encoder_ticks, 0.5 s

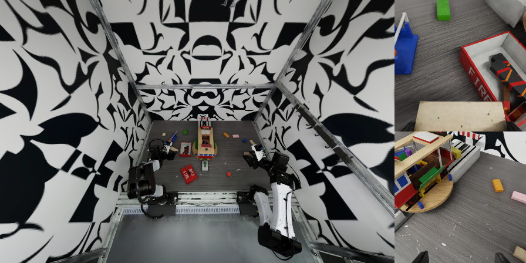R joints -22 34 41 -48 -46 -32, 214 -260 241, 75 47 -46, 53 -85 0, 54. L joints 13 83 25 18 35 21, 340 277 74, 72 -44 -55, -48 -88 7, 74. Camera -116 79 904, 62 -1 -78, -1 -100 1
1803,2429,2511,1499,1521,1689,54,2191,2994,2333,2257,2441,2286,74

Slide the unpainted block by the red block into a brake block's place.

1803,2429,2511,1499,1521,1689,55,2129,3253,2718,1739,2771,2853,33
